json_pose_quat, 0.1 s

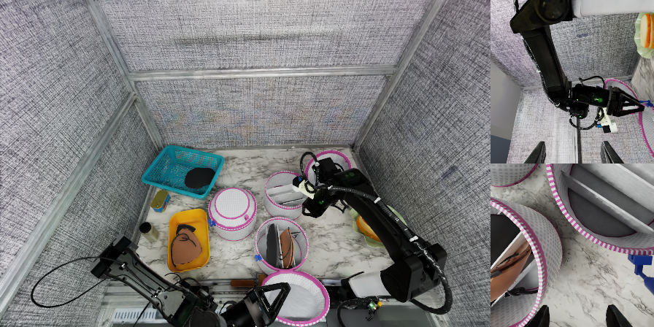R 262 -175 194, 12 26 -96, 71 -69 -10, 41. L -21 -27 348, 51 -86 7, 17 2 -98, 42. Camera -104 47 903, 64 2 -77, 0 -100 -2
{"right": {"position": [0.262, -0.175, 0.194], "rotation": [0.099, -0.914, -0.378, -0.108], "gripper": 0.041}, "left": {"position": [-0.021, -0.027, 0.348], "rotation": [0.248, -0.126, 0.669, -0.689], "gripper": 0.042}}

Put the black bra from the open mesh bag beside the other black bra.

{"right": {"position": [0.260, -0.174, 0.192], "rotation": [0.095, -0.919, -0.369, -0.104], "gripper": 0.028}, "left": {"position": [-0.010, -0.036, 0.329], "rotation": [0.189, -0.191, 0.688, -0.674], "gripper": 0.065}}
